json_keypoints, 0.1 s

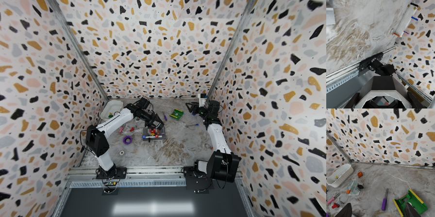R 390 -260 311, 79 57 -21, 47 -79 -40, 65. L 263 -30 230, -19 -77 -61, 31 -63 71, 58. Camera -138 -48 898, 64 -2 -77, -1 -100 1
{"right": {"points": [294.5, -328.5, 335.9, 369.8, -226.1, 328.2, 409.4, -293.1, 293.9]}, "left": {"points": [285.0, 62.5, 302.3, 274.6, -54.8, 257.2, 250.8, -5.7, 201.9]}}

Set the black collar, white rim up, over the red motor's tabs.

{"right": {"points": [316.7, -347.6, 331.2, 400.5, -255.4, 305.0, 429.1, -329.4, 274.2]}, "left": {"points": [287.9, 61.5, 299.6, 272.6, -39.2, 233.6, 267.8, -14.4, 207.0]}}
